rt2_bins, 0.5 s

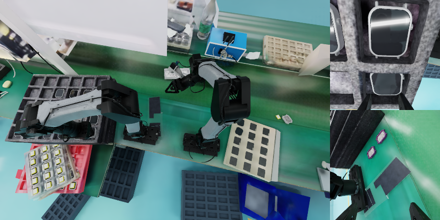R 236 50 129, -24 77 -60, 67 -32 -67, 68. L -75 378 169, 0 -3 -100, 22 -98 3, 36. Camera -120 14 765, 34 6 -94, 17 -98 0

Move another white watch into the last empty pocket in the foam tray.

0 128 128 128 128 128 128 72 127 128 127 127 128 128 159
